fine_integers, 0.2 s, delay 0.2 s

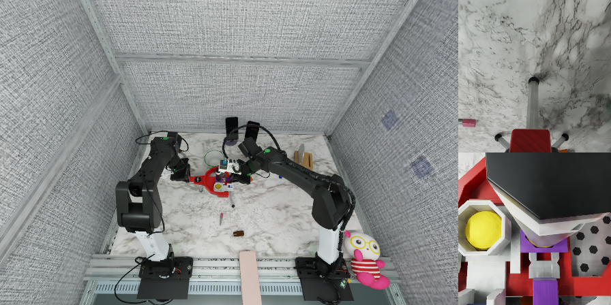R 328 52 140, 3 58 -82, 100 -3 2, 14. L 333 250 134, 1 -25 -97, 100 -2 2, 20. Camera -100 82 882, 62 -2 -79, 0 -100 2
32785,5228,14037,-18997,-18582,-6208,1363,33256,25017,13362,21060,20496,-2502,1973

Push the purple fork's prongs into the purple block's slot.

32839,6549,14001,-18944,-18463,-6267,0,33235,25017,13363,21054,20511,-2516,0
